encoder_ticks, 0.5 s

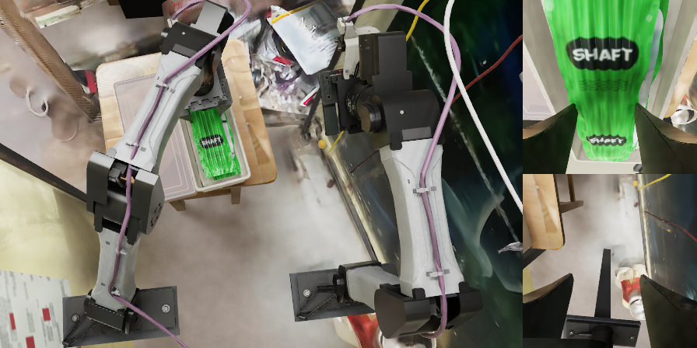R joints 2 83 89 -69 -1 -3, 303 -217 240, 45 4 -89, 9 -100 0, 66. L joints -26 130 121 -78 -4 -36, 375 32 101, 7 3 -100, 16 -99 -2, 54. Camera 58 0 1028, 19 -7 -98, -10 -99 5
2069,2990,3059,1262,2032,2014,66,1747,3525,3420,1163,2006,1641,54

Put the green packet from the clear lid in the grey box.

2069,2990,3059,1262,2032,2014,66,1736,3499,3390,1190,1998,1624,13
